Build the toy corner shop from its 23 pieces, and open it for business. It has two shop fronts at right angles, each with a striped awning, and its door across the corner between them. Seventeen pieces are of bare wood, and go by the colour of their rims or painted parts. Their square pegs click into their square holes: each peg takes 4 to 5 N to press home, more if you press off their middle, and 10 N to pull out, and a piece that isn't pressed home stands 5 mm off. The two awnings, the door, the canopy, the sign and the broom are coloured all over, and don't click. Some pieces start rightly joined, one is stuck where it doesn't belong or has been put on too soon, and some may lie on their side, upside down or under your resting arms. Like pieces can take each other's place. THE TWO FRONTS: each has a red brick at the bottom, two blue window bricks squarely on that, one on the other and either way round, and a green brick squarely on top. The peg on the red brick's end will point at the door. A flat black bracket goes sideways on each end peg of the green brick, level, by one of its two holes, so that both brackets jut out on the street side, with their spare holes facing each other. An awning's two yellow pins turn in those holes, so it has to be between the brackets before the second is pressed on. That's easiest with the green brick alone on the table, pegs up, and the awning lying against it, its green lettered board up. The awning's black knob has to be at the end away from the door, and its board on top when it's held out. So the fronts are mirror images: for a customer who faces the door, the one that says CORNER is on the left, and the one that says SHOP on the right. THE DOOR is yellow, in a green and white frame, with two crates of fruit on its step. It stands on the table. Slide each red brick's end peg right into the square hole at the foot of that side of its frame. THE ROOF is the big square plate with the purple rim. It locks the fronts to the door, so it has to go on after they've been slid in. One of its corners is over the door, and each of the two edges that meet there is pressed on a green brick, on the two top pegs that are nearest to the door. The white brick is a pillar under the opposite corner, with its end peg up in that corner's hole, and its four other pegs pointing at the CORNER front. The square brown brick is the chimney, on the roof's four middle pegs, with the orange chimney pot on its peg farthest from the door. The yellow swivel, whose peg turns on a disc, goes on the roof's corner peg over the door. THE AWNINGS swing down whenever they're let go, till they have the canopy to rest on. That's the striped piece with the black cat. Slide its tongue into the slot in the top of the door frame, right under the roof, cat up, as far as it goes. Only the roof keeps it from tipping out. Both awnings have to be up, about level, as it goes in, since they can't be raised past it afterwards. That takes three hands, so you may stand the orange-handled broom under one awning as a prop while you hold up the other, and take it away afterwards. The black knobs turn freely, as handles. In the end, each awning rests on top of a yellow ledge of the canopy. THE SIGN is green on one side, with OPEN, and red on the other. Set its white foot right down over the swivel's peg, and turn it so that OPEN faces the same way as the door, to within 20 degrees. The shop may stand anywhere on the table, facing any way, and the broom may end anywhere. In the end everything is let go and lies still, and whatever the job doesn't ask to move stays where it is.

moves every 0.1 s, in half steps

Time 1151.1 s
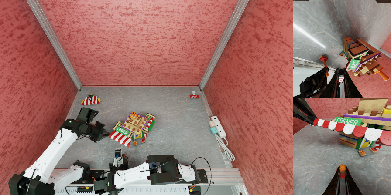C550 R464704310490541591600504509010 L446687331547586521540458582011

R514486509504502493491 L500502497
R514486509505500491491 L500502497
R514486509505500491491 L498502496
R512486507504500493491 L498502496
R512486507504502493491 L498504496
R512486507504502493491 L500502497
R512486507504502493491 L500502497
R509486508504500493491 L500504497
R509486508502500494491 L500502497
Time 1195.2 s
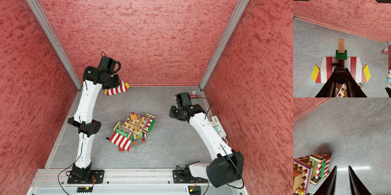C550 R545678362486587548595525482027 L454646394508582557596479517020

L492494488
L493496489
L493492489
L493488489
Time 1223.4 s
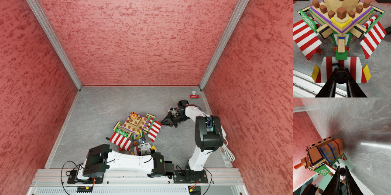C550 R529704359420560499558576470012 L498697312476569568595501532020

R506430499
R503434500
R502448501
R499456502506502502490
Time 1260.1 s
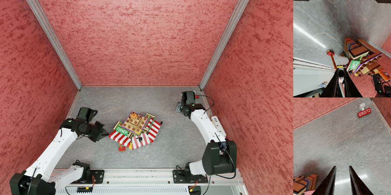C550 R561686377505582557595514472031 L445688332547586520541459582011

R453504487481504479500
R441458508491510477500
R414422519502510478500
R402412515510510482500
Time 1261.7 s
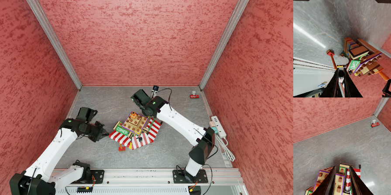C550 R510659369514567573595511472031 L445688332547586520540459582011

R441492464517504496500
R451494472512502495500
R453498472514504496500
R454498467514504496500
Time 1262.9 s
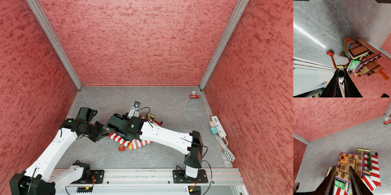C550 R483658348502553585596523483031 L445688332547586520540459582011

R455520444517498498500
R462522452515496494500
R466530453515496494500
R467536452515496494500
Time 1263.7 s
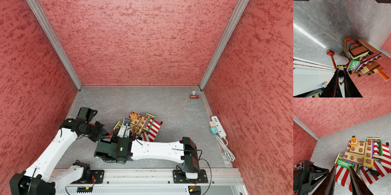C550 R471663330491545589595530494031 L445688332547586520540459582011

R475552440515492494500
R477544450514494493500
R480550452512494492500
R482554453512494492500
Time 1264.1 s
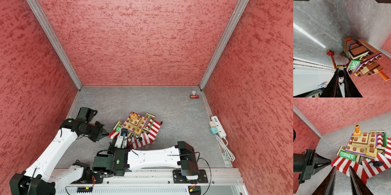C550 R467669321486543589595531500031 L445688332547586520540459582011

R484566445512492489500
R486556454512492489500
R489562457510492485500
R495566462511494483500
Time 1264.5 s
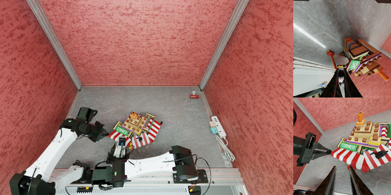C550 R464677313481542589595530506031 L445688332547586520540459582011

R496580458512492479500
R498570465512494479500
R503574474512494473500
R507572485512496471500
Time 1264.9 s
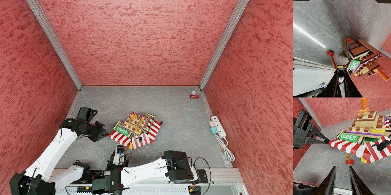C550 R463687307481542588597524510031 L445688332547586520540459582011

R510576488511496465500
R510566488511496468500
R511558496511496468500
R513548503511498468500
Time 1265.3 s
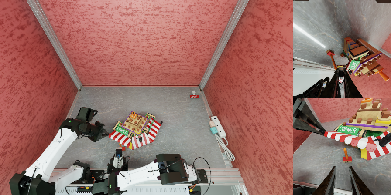C550 R463695306483543589598515511031 L445688332547586520540459582011

R515546507511498468500
R514542509511498468500
R513532513510498472500
R513526516509498476500
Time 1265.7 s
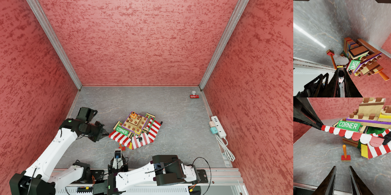C550 R463699306485543589599510511031 L445688332547586520540459582011

R512524520509498479500
R511526522508498481500
R509524520508498481500
R507520516508498484500
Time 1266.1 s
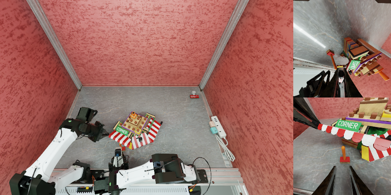C550 R463701309487543589599508511031 L445688332547586520540459582011

R507516511508498484500
R508514506508498484500
R509514505508498484500
R509514505508498484500
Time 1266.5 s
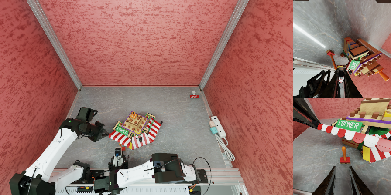C550 R463702309486543589599508511031 L445688332547586520540459582011

R511514506508498484500
R512514505508498484500
R512514505508498484500
R512512505508498484500
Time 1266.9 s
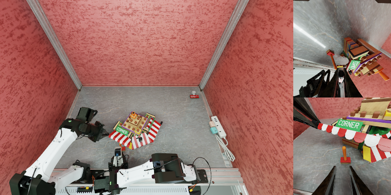C550 R463702309486543589599508512031 L445688332547586520540459582011

R512512505508498484500
R512512505508498484500
R513510506508498484500
R513510506508498484500
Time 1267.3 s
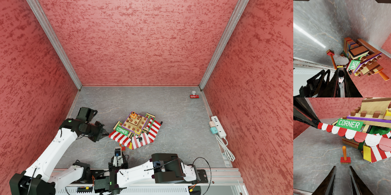C550 R463702309486543589599507512031 L445688332547586520540459582011

R512510505508500484500
R512508505507500485500
R512508505507500485500
R512508505507500485500
R512508505507500485500
R511508506507500485500
R512508505507500485500
R512508505507500485500
R512508505507500485500
R511508506507500485500
R511508506507500485500
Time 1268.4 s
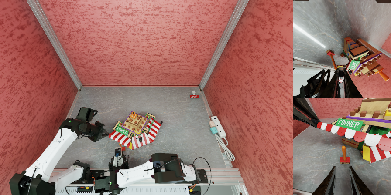C550 R463702309486543589599506512031 L445688332547586520540459582011

R509508505507500485500
R509506505507500488500
R507506504507500488500
R506506505507500488500
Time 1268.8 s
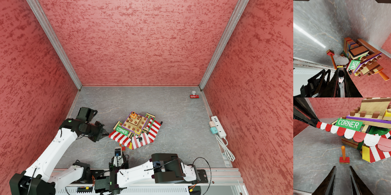C550 R463702309487543589599505512031 L445688332547586520540459582011

R506506505507500488500
R505506504506500489500
R505506504506500489500
R505506504506500489500
R505506504506500489500
R505506504506500489500
R505506504508500491500
R503500503505500494500
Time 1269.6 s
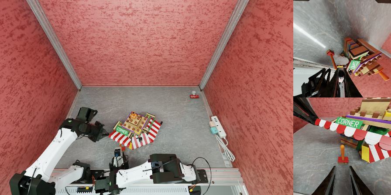C550 R464704310488542590599501512031 L445688332547586520540459582011

R502496501
R499494502
R499496502
R499496502
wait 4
R497504513
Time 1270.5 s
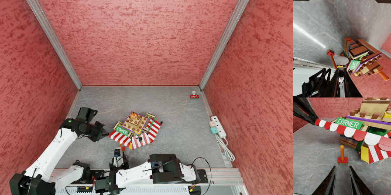C550 R464703310489541590599500512031 L445688332547586520540459582011

R496510523502504501500
R494514532502506501500
R493520533502506501500
R490518528
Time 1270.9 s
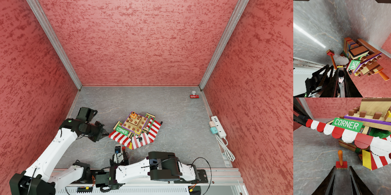C550 R464705315493540591600499508031 L445688332547586520540459582011

R489510522
R490504515
R494504513500500503500
R497506513
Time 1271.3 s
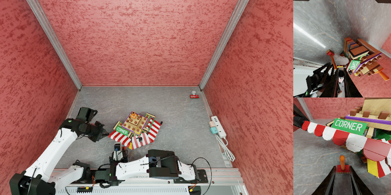C550 R463706318493540591600501508031 L445688332547586520540459582011

R500506513
R500506516
R500506516
R503506513
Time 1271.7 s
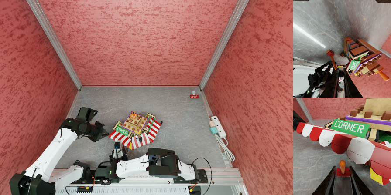C550 R463706321493540591600501507031 L445688332547586520540459582011

R502502507
hold
hold
hold
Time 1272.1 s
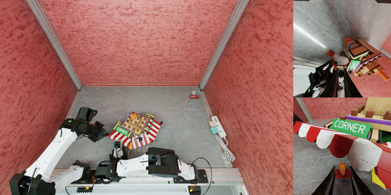C550 R463707322493540591600500507031 L445688332547586520540459582011

hold
R501496498
R498492499499500502468
R497490497500500503468
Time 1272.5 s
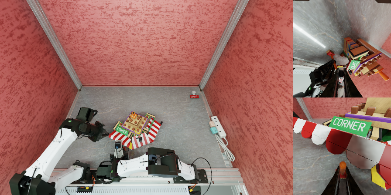C550 R463708322493540591600499508011 L445688332547586520540459582011

R498490499500500503488
R498490499500500503491
R498490499500500503491
R497490497499500504491
R498490499
R498490499
R498490499
R498490499
R498490499
R498490499
R498490499
R498490499
R498492499
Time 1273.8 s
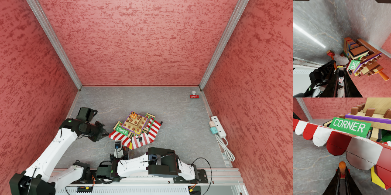C550 R463707322493540591600500508009 L445688332547586520540459582011

R498494499
hold
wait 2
R498496496
R498490493
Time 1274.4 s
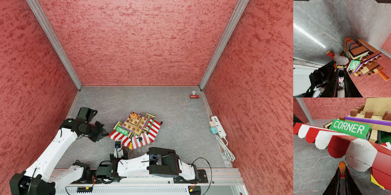C550 R463706322493540591600501508009 L445688332547586520540459582011

R501488480
R501486467
R499486455
R497488451
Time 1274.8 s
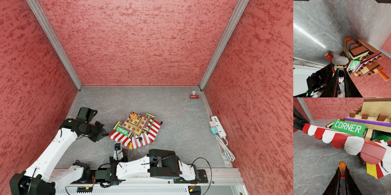C550 R463704317492540591600502508009 L445688332547586520540459582011

R500496456
R501506462
R503516466502502491491
R501524467502502488491
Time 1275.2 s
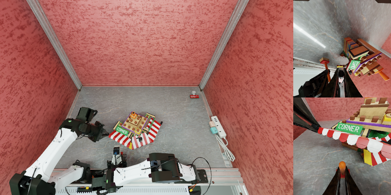C550 R462701311490540591599506508009 L445688332547586520540459582011

R505530475503502487491
R504528480502502488491
R504528483502502488491
R503526484503502490491
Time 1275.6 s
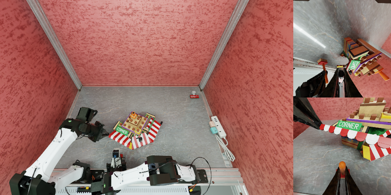C550 R462701308491540591600506508010 L445688332547586520540459582011

R503530487502500488491
R503532490502500488491
R504534495502500488491
R504536495502500488491
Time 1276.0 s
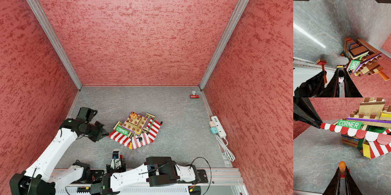C550 R461702307491540591600506507010 L445688332547586520540459582011

R504538495502500488491
R504540495502500488491
R504540495502500488491
R504538495502500488491
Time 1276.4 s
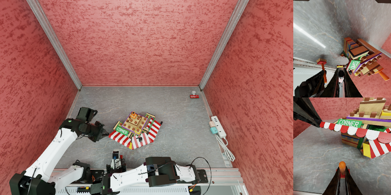C550 R461702307491540591600506507010 L445688332547586520540459582011

R504536495502500488491
R504534495502500488491
R504534495502500488491
R504532495502500488491
R504532495502500488491
R504532495502500488491
R504532495502498488491
R504532495502498488491
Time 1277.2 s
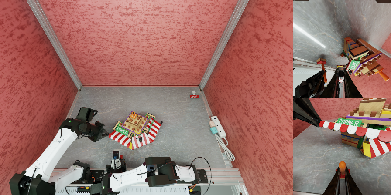C550 R461703307491540591600506507010 L445688332547586520540459582011

R504532495502498488491
R504532495502500488491
R504532495503500487491
R505528497502500488491
